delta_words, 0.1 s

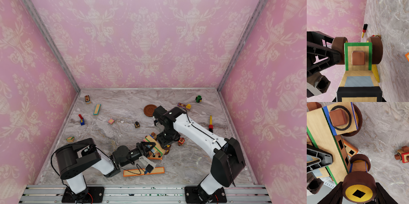R 61 732 322, -8 100 -6, 83 10 55, 51. L -8 765 327, 88 10 47, -8 99 -7, 31. Camera 872, -1 77 64, 100 1 0

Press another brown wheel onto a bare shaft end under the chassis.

R down 4 near 1 tipnear 1 close 10 L right 2 up 15 away 1 tipaway 1 tipright 3 close 11
